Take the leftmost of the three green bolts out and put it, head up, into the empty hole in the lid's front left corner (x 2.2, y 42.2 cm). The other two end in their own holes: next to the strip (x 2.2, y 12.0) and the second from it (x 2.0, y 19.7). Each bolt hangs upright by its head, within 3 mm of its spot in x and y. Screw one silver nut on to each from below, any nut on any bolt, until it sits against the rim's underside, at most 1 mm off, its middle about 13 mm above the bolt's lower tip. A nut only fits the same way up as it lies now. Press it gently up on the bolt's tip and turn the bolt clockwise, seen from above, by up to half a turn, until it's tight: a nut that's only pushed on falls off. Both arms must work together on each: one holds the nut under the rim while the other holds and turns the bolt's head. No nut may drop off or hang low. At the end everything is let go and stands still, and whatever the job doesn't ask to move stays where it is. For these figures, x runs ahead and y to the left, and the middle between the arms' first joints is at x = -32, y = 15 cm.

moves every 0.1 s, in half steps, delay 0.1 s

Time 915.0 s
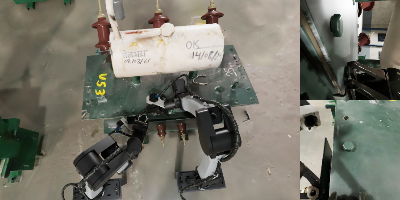C568 R491701321410543499502507600025 L490696313528521594507402520092

R496500517499546496500
R494500517497546494500
R492500518497548494500
R492500518497548494500
R494500517497536497500
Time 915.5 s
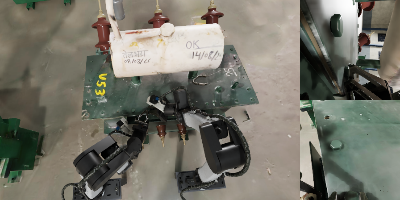C568 R492701321414546522528507596025 L490696313528521594507402520092

R495500515499522499500
R497500514499512499474
R497502511501508499474
R496502504500504500483
R496502504501502499483
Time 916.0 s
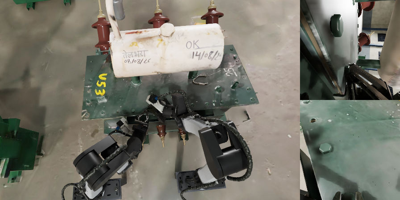C568 R492701323418547532540508591017 L490696313528521594507402520092

R496502504501500499483
R496502504
R494502503
R496502504
R496502504
R496502504
R496502504
R494502503
R496502504
R496502504
R496502501
R497502503
R497502503
R496502501
R496502501
R497502503
R496502501
R496502501
R497502503
R496502501
R496502501
R496502501
R497502503
R496502501500500500514
R497502503500500500514
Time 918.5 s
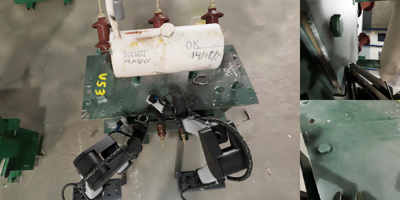C568 R492701323418547533540507591017 L490696313528521594507402520092

R496502501500500500512
R494502500
R494500500
R496502498
R496496498499492501500
R497492500499486501500
R496492498497472503508
R494490497497460506508
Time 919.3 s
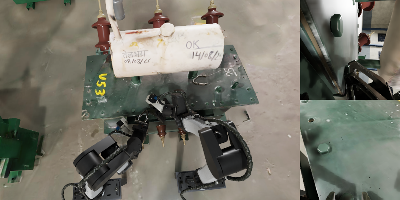C568 R492701323418548531539507592031 L490696313528521594507402520092

R496490493498452507500
R496490484500446508500
R495492477498446510500
R497494473498448513500
R498496472497460511500
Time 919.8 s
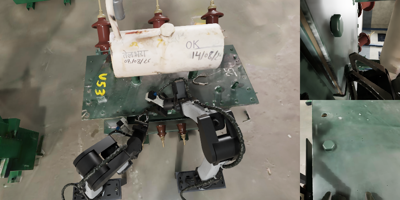C568 R491702326413548509514507599037 L490696313528521594507402520092

R500498473495472510500
R500498476494482508500
R498500483493490507500
R501500489494494505500
R500500492494496505500
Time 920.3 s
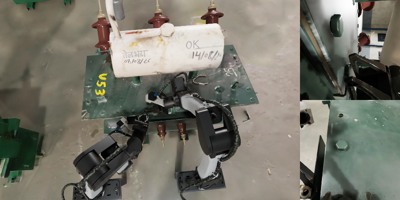C568 R491701324411546498500505600037 L490696313528521594507402520092

R499500493493496504500
R500500494493498504500
R500500494493498504500
R500500494493498504500
R500500494493498504500
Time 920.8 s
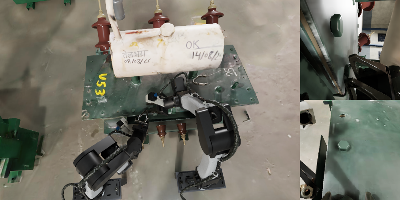C568 R491701323411546497500505600037 L490696313528521594507402520092

R500500494493498504500
R502500496494498505500
R500500497494498505500
R500500497496498504500
hold
hold
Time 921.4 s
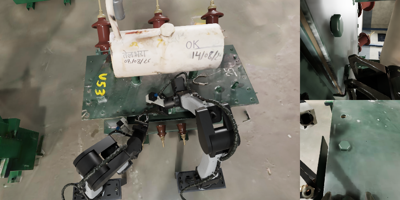C568 R491701323411545496499506600037 L490696313528521594507402520092

hold
R501500499496500501462
R501500499496500501462
R503500503499500501485
R503500503499500501485
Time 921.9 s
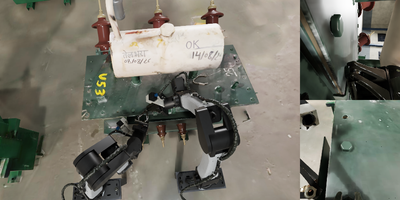C568 R491701322410544495498508600015 L490696313528521594507402520092

R503500503499500501485
hold
hold
hold
hold
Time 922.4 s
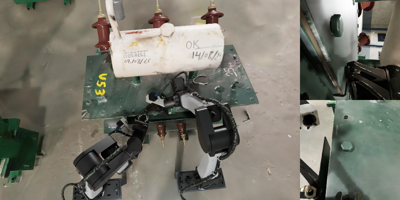C568 R491701322410544494498508600015 L490696313528521594507402520092

hold
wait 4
R503492503500502503490 L501500513
R504486504500502508490 L502500523
R504480504498502513490 L504502529503500500500
R504480504499502511490 L500506521
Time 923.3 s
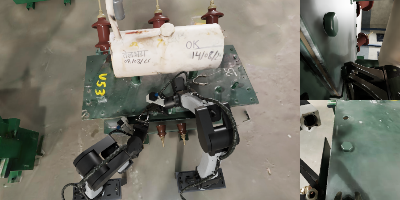C568 R491701322410543494498509600015 L491695315528520594506402519092

R504478504501502513490 L498514518
R505478506501502513490 L498508518
R505476506501502513490 L499506523
R507476505499502514490 L499508523
R505474506501502513490 L499514520
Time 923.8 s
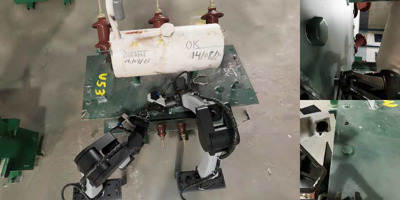C568 R491699322408538494497510599015 L492694319528518594504402518092

R504478504502502511490 L497518514497502506500
R504482504502502509490 L497518508497502506500
R504486504501502507490 L496516504497502506500
R504488502503500506490 L496514504
R503488503 L496512504
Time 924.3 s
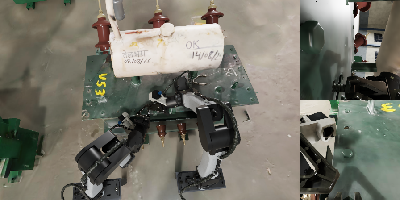C568 R491698322406535494497511599015 L492694320529518594504402518092

R503488503 L496512504
R503488503 L494514505
R503488503 L494512505
R503488503 L494512505
R503488503 L494512505
R503490503 L496512504
R503492503 L496512504
R503494503 L496512504
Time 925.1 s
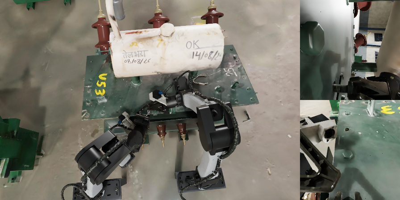C568 R491697323406533493497511599015 L492695320529518594505402518092

R501494504 L497512503
R500496503 L497510503
R500496503 L497510503
R500496503 L497508503
R500496503 L497508503
R500496503 L497508503
R500496503 L497508503
R501496501 L497508503
R501496501 L497508503
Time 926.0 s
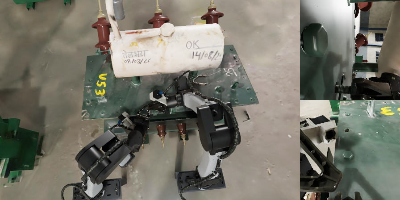C568 R491697323406533493497510599015 L492695320529519594505402518092

R501496501 L499506501
R501496501
R501496501
hold
R499496499 L502500509
R496496496500500500490 L505500517
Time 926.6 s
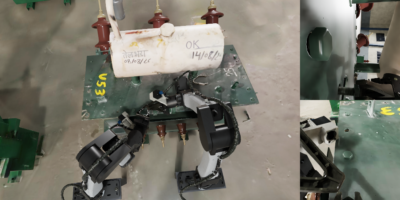C568 R491697323406533493497510599015 L492696321529520594506402519092

R496496496 L506500522
R496496496 L506504519
R497496494 L505506514497500503500
R497496494 L506506513
R496496493 L505506514
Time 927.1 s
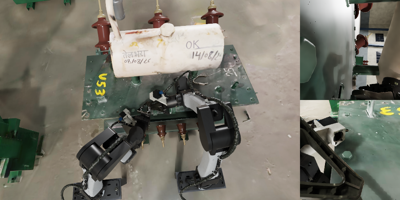C568 R491697323406533494497510599015 L493696325528519594506402518092

R496498493 L505504514497500503500
R496498493 L504506510
R496498493 L501506504
R496498493 L500504500
R496498493
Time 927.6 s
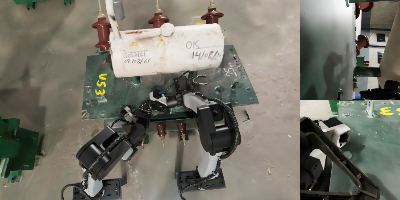C568 R491697323406532494497510599015 L494696327528520594507402519092

R497498494
R497498494
R496500496
R496500496
R496500496
R496500496
R496500496
R496500496
R496500496
R496500496
R496500496
R497500497
hold
L500498500500500500494
L500496500500500500494
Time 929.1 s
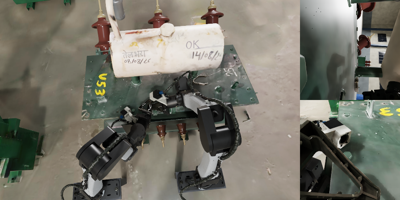C568 R491696323406533494497510599015 L494696327528521594508402520091

L501492501500500500487
L501490501501500499491
L503484503503500497493
L504480502504500496500
L504478502506500495500
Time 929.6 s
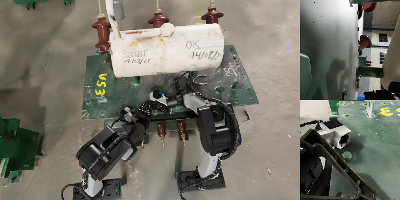C568 R491696323406533494497510599015 L494697327528522593508402521077

L504474504506500495500
L506474503506500495500
L507470505506500495500
L505470506506500495500
L508468506506500495500
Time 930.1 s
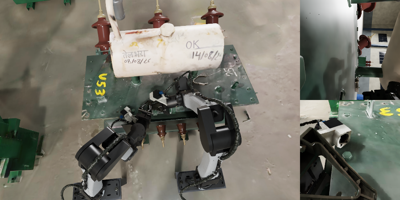C568 R491696323406533494497510599015 L494696327528522593508402521077

L508466506507500493500
L510466508507500493500
L510464508507502493500
L510464508509502492500
L510462508509502492500
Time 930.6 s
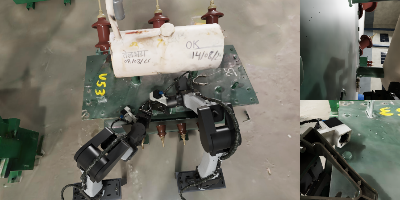C568 R491696323406533494497510599015 L494697327528523593509403522077

L508460509509500492500
L508460509509500492500
L508458509509500492500
L509458510510500491500
L509456510510500491500
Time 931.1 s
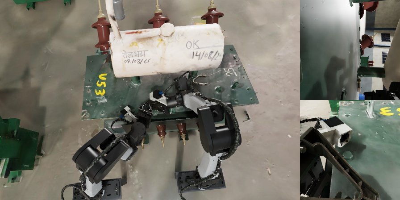C568 R491696323406533494497510599015 L494697327528525593510403523077

L509456510512500489500
L509454510512500489500
L509454510512500489500
L511452512512500489500
L511452512512500489500
L511450512512500489500
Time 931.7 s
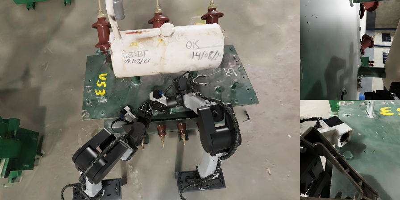C568 R491696322406533494497510599015 L494697327528525593510403523077

L511450512512500489500
L511448512512500489500
L512448513513500488500
L512448513513500488500
L512448513513500488500
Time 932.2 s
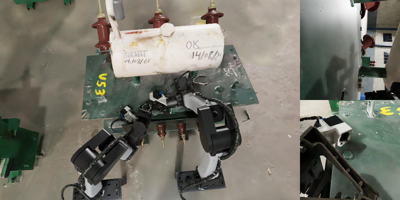C568 R491697322406533494497510599015 L494697327528526593511403524077

L512446513513500488500
L512446513513500488500
L512446513513500488500
L513444515515500487500
L513444515515500487500
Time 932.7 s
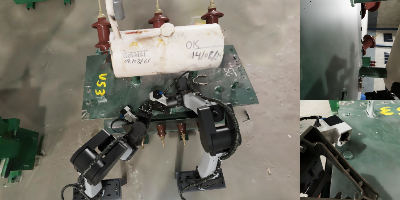C568 R491697322406533494498510599015 L494697327527526592511404524077

R500508500502500496490 L513444515515500487500
R503522497503502492490 L513444515515500487500
R502528496503502492490 L513444515515500487500
R503536494500502492490 L513442515515500487500
R503534494500502492490 L513442515515500487500
R503536492498502491490 L514444512515500487500
R505538490498502491490 L514444512516500485500
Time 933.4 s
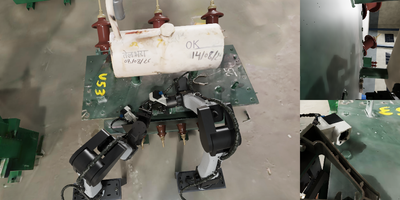C568 R491697323406533495498508600015 L494697327527528592512404525077

R505540490495502491490 L514444512516500485500
R505540490495502491490 L512444510516500485500
R505540490495502491490 L512444510518502484500
R505540490495502491490 L512444510518502484500
R505542490495502491490 L512444510518500484500
R505542490495502491490 L512444510519500485500
R505542490495502491490 L512444510519500485500
R505542490495502491490 L512444510518500484500
R505542490495502491490 L512444510518502484500
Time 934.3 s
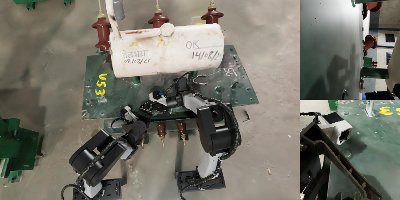C568 R491697323406533495497507600015 L494697327527528592512404526077

R505542490493502490490 L512444510518502484500
R506538492492502488490 L514444509518502484500
R506538492492502488490 L512442510519500485500
R506536492492502488490 L512442510519500485500
R506536492492502488490 L512444510519500485500
R506536492492502488490 L514444509518502484500
R506536492492502488490 L514444509518502484500
R506536492492502488490 L514444509518502484500
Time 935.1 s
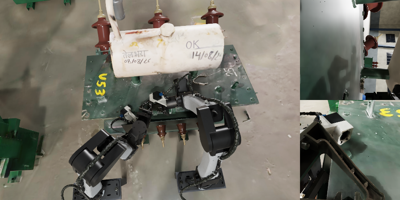C568 R491698323406533495497506600015 L494697327527528592512404526077

R505526493492502491490 L512448508519500485500
R506522495495502491490 L512444508519500485500
R506520495495502491490 L512444508519500485500
R506520495495502491490 L511446509518500484500
R506520495493502493490 L511446509518500484500
R506520495493502493490 L512446508518500484500
R506520495495502491490 L512446508518502484500
R506520495495502491490 L512446508518502484500
R506520495493502490490 L512446508518502484500
R504512496495502494490 L511448509519500485500
R504504499496502496490 L511448509519500485500
R504504499496502496490 L511448509519500485500
R504504499496502496490 L512448508518500484500
R504504499496502496490 L512448508518500484500
R504504499496502496490 L512450508518500484500
R504502499496502496490 L510450508518500484500
R504502499496502496490 L510450508518500484500
R504500499496502496490 L510450508518500484500
R504500499496502496490 L512450508518502484500
R504498499496502496490 L511450506518500484500
R504498499496502496490 L510452508518500484500
R504496499496502496490 L510452508518500484500
R504496499496502496490 L510452508518500484500
R504496499496502496490 L510454508518500484500
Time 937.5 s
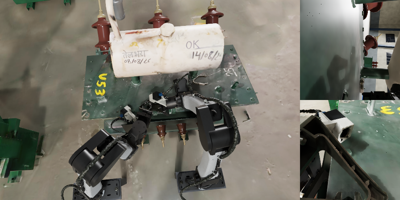C568 R491699323406533495497506600015 L494697327527528592512404526077

R504496499496502496490 L510456508518500484500
R504494499496502496490 L508456506518500484500
R504494499496502496490 L508456506518500484500
R504494499496502496490 L508458506516500485500
R504494499 L508458506518500484500
R504494499 L508458506516500485500
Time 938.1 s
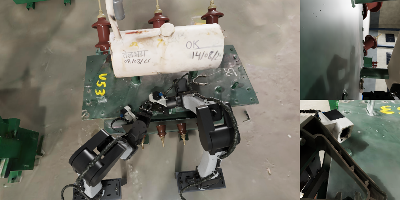C568 R491699323406533495497507600015 L494697327527528592512404526077

R504492499 L507460505516500485500
R504492499 L507460505516500485500
R503492497 L507462505516500485500
R503492497 L505462506516500485500
R503492497 L505462506516500485500
R503492497 L507462505516500485500
R503492497 L508464503518500487500
R504492499 L507464502516500485500
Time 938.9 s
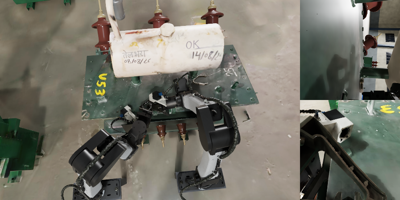C568 R491699323406533495497507600015 L494697327527528592512404526077

R503492497 L506466503516500485500
R503492497 L504466504516500485500
R502494496 L503468503516500485500
R502494496 L504468502516500485500
R502494496 L506470503515500487500
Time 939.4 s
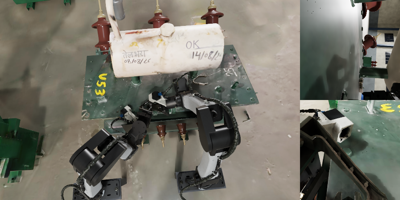C568 R491699323406535495497507600015 L494697327527527592511404525077

R502494496 L506470503515500487500
R502494496 L504470502515500487500
R502494496 L504470499516500488500
R500496497 L504470496518500487500
R502496496 L502470496518500487500
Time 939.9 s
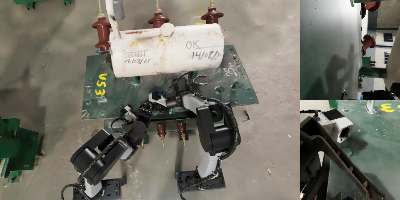C568 R491699323407535495497507600015 L494697327528526592511404524077

R502498496 L500470494518500487500
R500498497 L500470494519498488500
L499470493519498488500
L499470490519498488500
R500500497 L498470489517498489500
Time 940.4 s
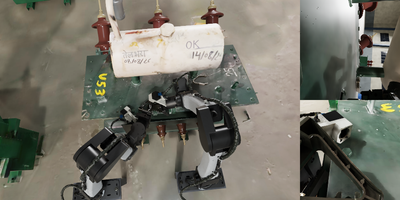C568 R491699323407535495497507600015 L494696327528523593509403522077

L499470490516498491500
L500470492516498491500
L500470492516498491500
L500470492516498491500
L500470492513500491500
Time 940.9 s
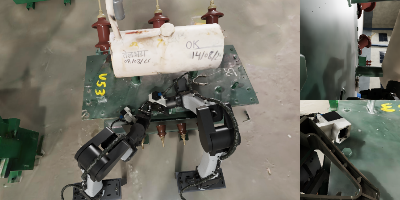C568 R491699322407535495497507600015 L493696326528522593508402520077

L500472492513500491500
L502472493513500491500
L502472493513500491500
L502472493513500491500
R500502497 L502470493513500491500
L502470493513500491500
L500470494513500491500
R500504497 L502470496513498491500
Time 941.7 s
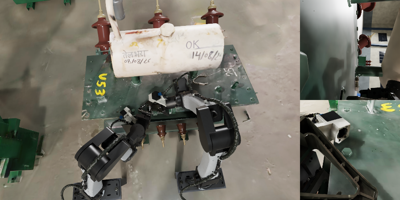C568 R491699322407535495498508600015 L493696326528522593508402520077

R500504497 L502472496513498491500
R500504497 L502472496513498491500
R500504497 L502472496513500491500
R500504497 L502472496513500491500
R500504497 L502472496513500491500
